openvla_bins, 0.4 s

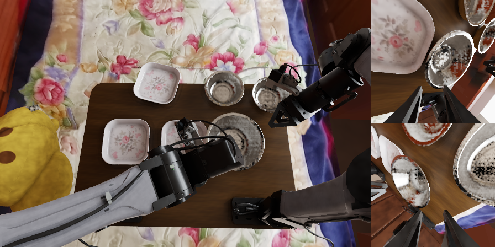R 254 -8 534, -42 47 78, 76 -28 58, 42. L 74 91 511, 41 3 91, 77 -55 -33, 43. Camera 609, -1 -28 -96

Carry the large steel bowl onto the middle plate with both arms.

117 126 132 129 127 123 116 126 133 130 128 123 108 109
